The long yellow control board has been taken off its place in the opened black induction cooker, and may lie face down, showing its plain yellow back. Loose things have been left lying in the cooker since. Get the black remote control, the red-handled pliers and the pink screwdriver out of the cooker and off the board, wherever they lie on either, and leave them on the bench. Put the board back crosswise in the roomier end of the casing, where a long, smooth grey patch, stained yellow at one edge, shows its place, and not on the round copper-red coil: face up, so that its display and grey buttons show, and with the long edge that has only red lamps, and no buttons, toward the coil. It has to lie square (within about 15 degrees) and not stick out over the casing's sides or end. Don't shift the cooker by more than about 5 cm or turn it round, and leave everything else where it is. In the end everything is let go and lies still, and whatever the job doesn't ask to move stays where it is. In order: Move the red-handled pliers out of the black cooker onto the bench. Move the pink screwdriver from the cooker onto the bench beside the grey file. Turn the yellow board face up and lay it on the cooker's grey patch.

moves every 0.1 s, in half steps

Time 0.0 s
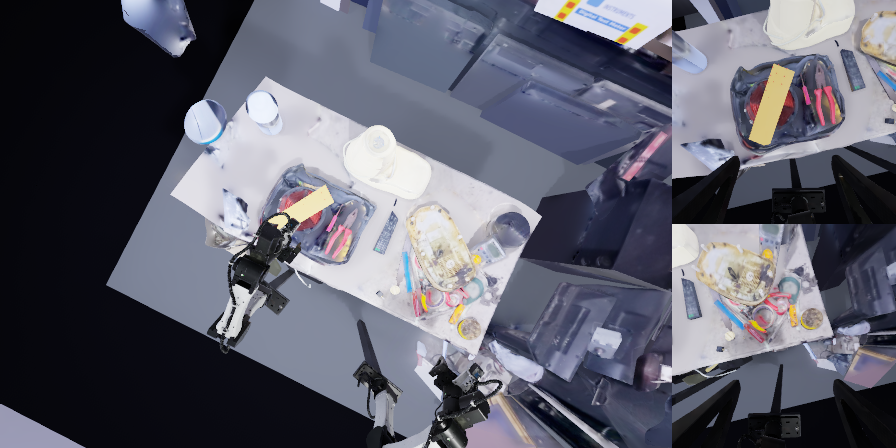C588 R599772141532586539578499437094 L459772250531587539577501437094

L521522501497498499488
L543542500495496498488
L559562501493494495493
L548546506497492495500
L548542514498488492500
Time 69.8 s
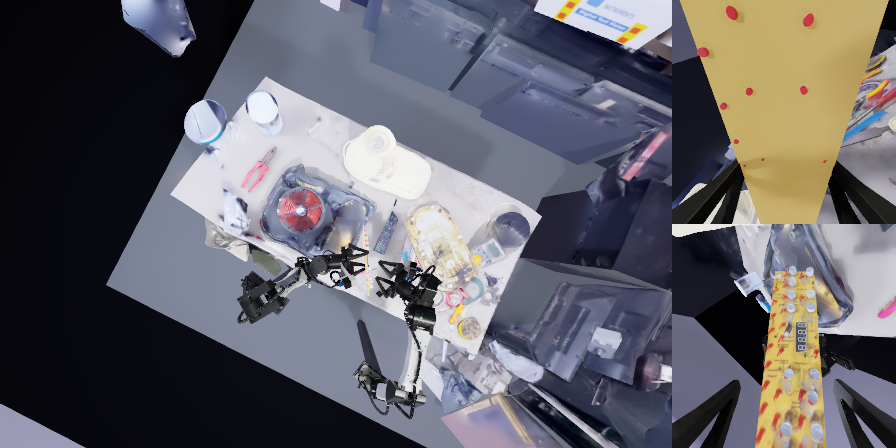C588 R538787219426543552498575434094 L530796227600494507509573432079

R486492482505498504500 L499488503
R481484481506498503500 L501490502503498496490
R480480479505496502500 L501492502
R484474479504498500500 L502488504
R491470482506498499500 L500486504
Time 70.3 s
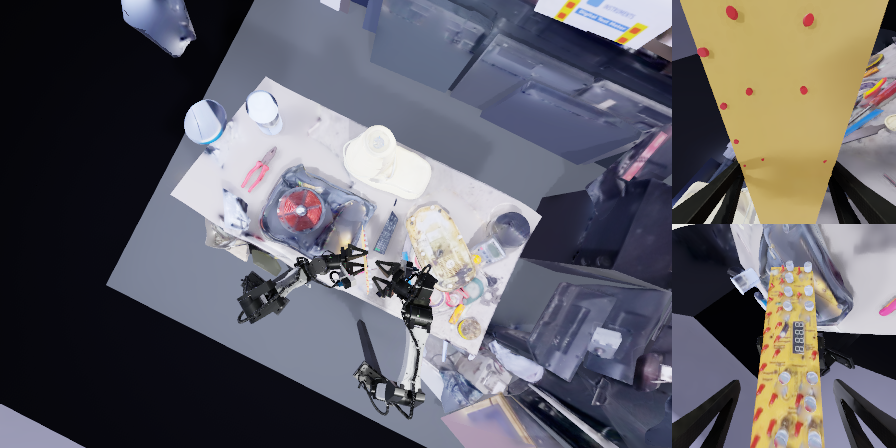C588 R535789219424542550497575434094 L530797227600495507508572431079

R495470482506500499500 L501484506503498494490
R497470481506500499500 L503482505503498494490
R497470481506500499500 L503482505503498494490
R497470481506500499500 L503482505503498494490
R497472481506500499500 L503482505503498494490
R497472481506500499500 L503482505503498494490
R497472481506500499500 L504482503503498494490
R497472481 L503482505503498494490
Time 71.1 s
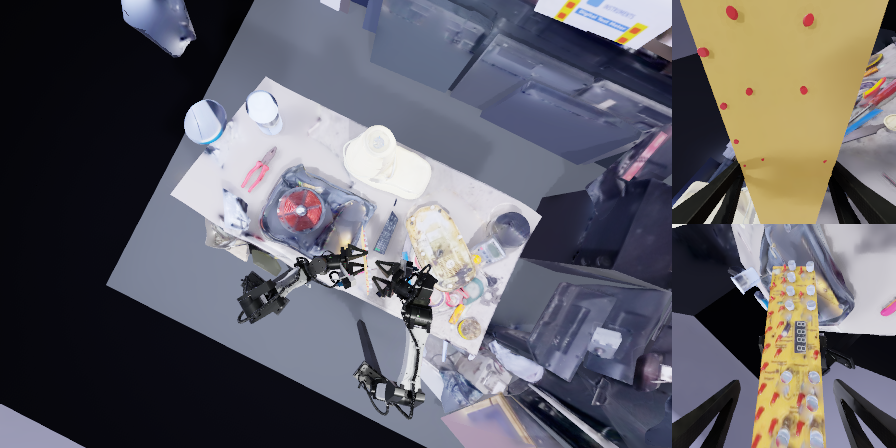C588 R535789219424541551497575434094 L530798227600496507508572431079

R497472481 L503482505503498494490
R497472481 L503482505503498494490
R497472481 L503482505503498494490
R497474481 L503482505503498494490
R497472481 L503482505503498494490
R497472481 L503482505503498494490
R497474481 L503482505503498494490
R497474481 L503482505503498494490
R497472481 L504484503
R497474481 L504488503
R497474481 L504490503
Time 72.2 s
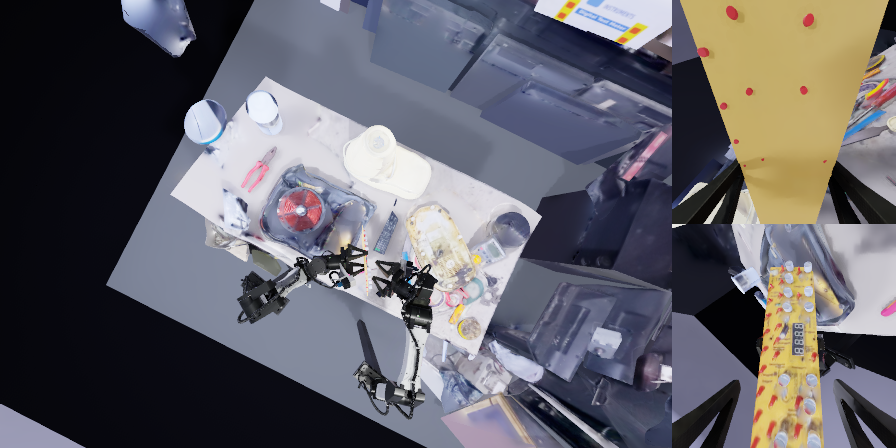C588 R535789219424541551497575434094 L530796227600494507509573432079

R497474481 L503492505
R497474481 L503494505
R497474481 L503494505
R498476483 L504494503
R499486489 L504494503
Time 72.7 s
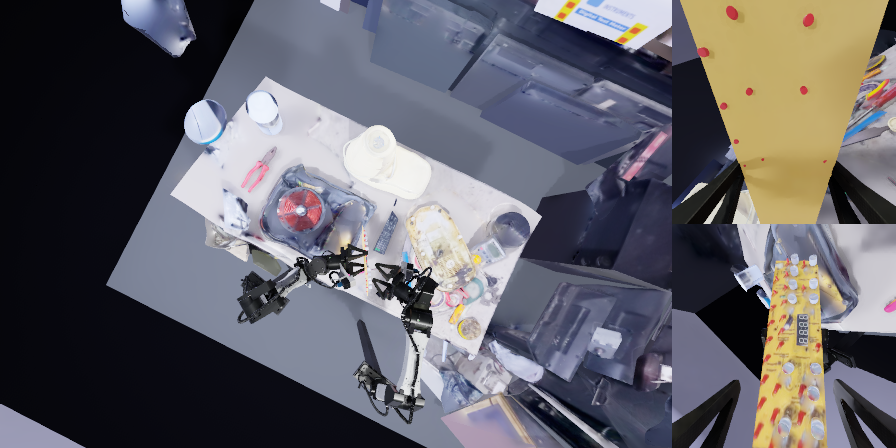C588 R535785217425540552498577437094 L530796227600493507510573432079

R500500496 L504494503
R502510499 L504494503
R502512499 L504494503
R502512499 L504496503
R502512499
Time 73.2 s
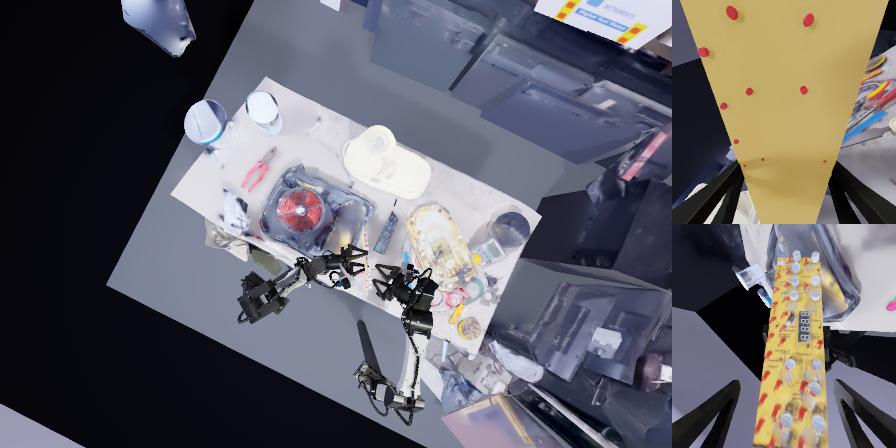C588 R535784217424540552498578437094 L530796227600493507510573432079

R502512499
R486512498496498500500 L502498504
R474510498497494499500 L502498504
R467506497497492499500
R474506498
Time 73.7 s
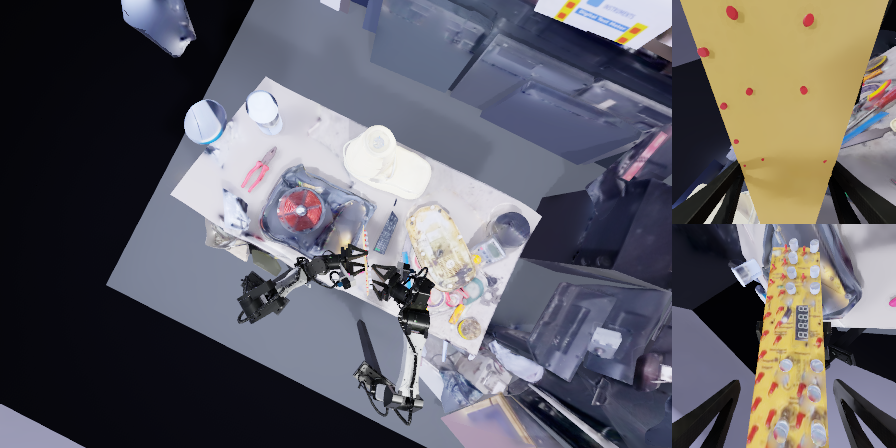C588 R531785216423540549500577436094 L530795227599493507510573433079

R480506497
R486506498497498499500
R483506498497496499500
R481504498
R481504498500496500500
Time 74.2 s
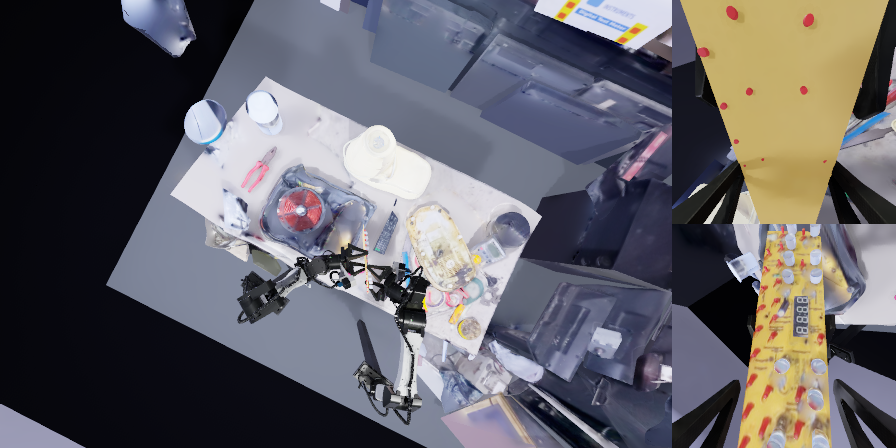C588 R528785216422540547501577436094 L530795227599492507510573433079

R481504498
R486504498499498498500
R491500500
R496498502
hold
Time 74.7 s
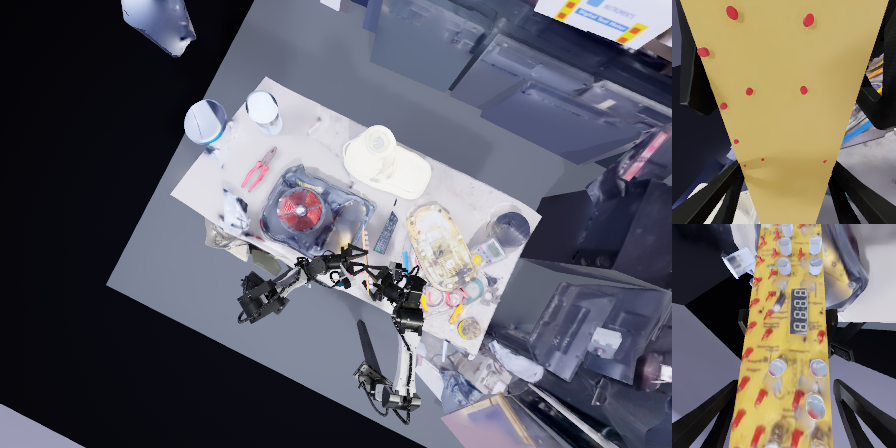C588 R525786215421540546502577436094 L530795227599493507511573433079

hold
hold
hold
hold
hold
hold
R501496502
R503496501
R503498501
R503498501
R503498501
R503498501
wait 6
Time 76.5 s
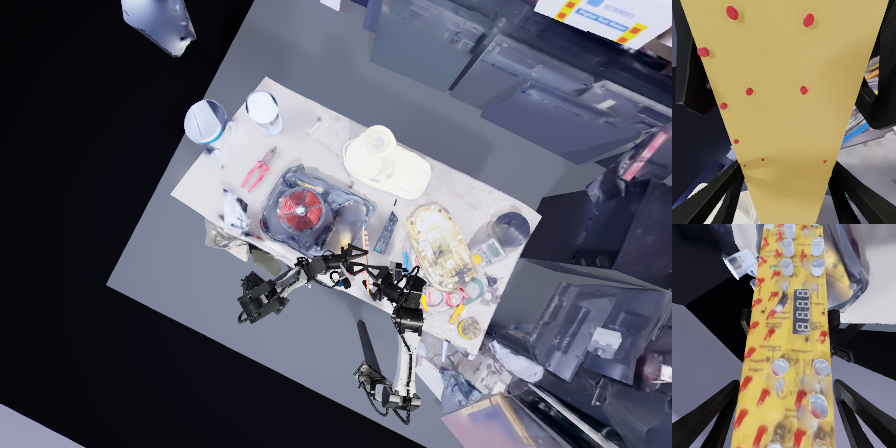C588 R525785216421541546502577436094 L530795227599493507511573433079

R500500500500498500460
R500500500500498500460
R500502500498498501460
R500504500499498503460
R499504498499498503460 L498504501
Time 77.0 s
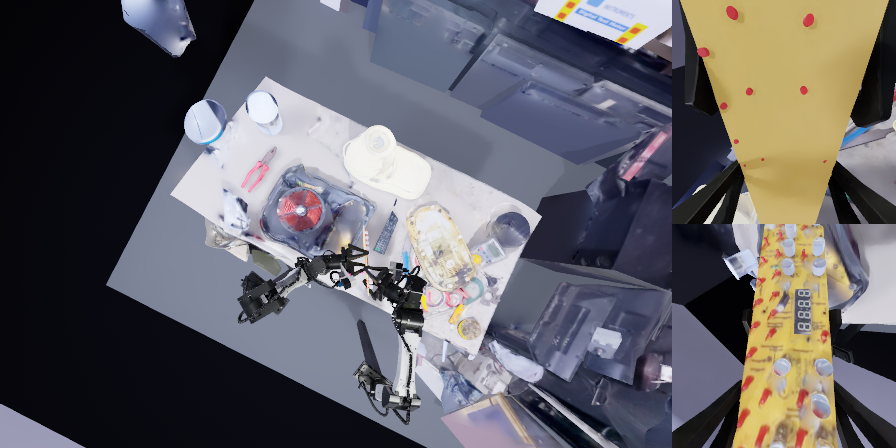C588 R525785216422541546503577436081 L530795227599492507511574433079

R500506500 L498506501
R500506500 L498504501
R499506498 L499504498
R500506500 L499504498
R500506500 L499506498
R500506500 L498504501
R500506500 L498504501
R500506500 L498504501
R500506500 L498504501
R499506498 L499504498
R499506498 L499504498
R499506498 L499504498
R499506498 L498504501
R500504500 L498504501
R499504498 L498504501
R499504498 L498504501
R500504500 L498504501
R500504500 L499504498
R499506498 L499504498
R499504498 L499504498
R499504498 L498504501
R500504500 L498504501
R499504498 L498504501
R499504498 L499504498
R499504498 L499504498
R500504500 L498504501499500503516
R500504500 L498504501499500503516
R497504499 L500506500499500503514
R498506501 L499504498
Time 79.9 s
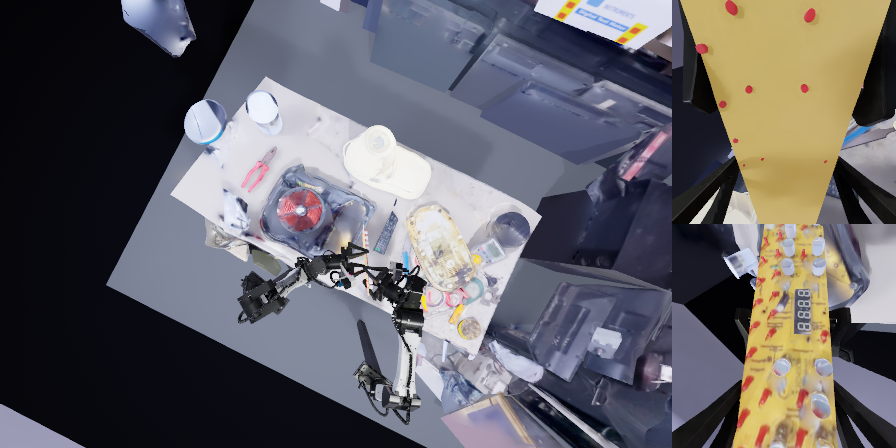C588 R525785216421541546503577436081 L530795227599492507511574433093

R500506500 L499504498
R500506500 L499504498
R500506500 L473506496
R500506500 L447510494
R498494505499500494490 L440508522494494505500
R498484513501502484490 L444494549491486505500
R498470517501502477490 L458486567488482504500
R498476519503504476490 L472496551488488506500
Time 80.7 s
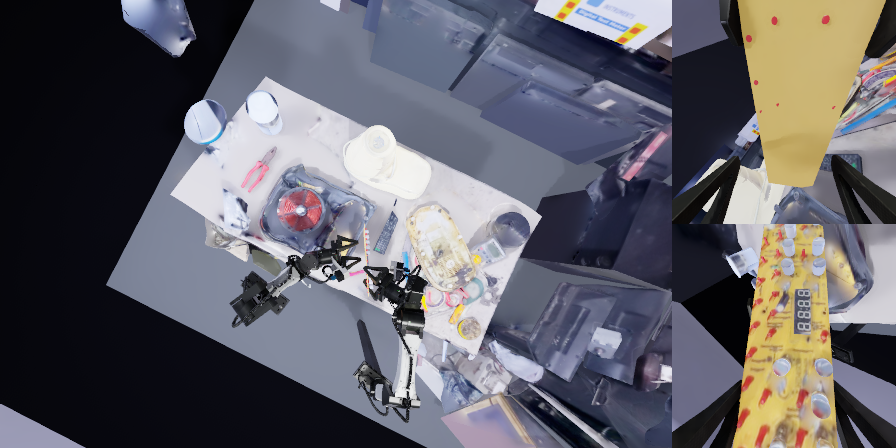C588 R525779217423543547507579439081 L521796237598495518516571432093

R491500518500504473490 L471496553486486507500
R490524519495506469490 L469490561486484507500
R486528525495506464490 L463478576487478505500
R491524522498506470490 L470478559488484504500
R493526522500506469490 L466482556486482503500
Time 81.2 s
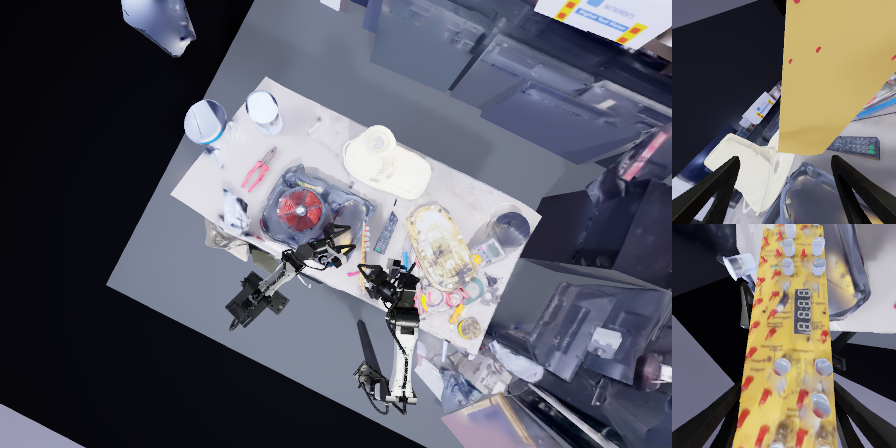C588 R521778218429553546518578440081 L515795249595501531522567429093

R496532522500508466490 L459486560484480504500
R494534528501508463490 L447482572484476504500
R495530525501506468490 L456480559488480502500
R495532525503506467490 L453480553488480502500
R499534528504508464490 L450482551488480502500
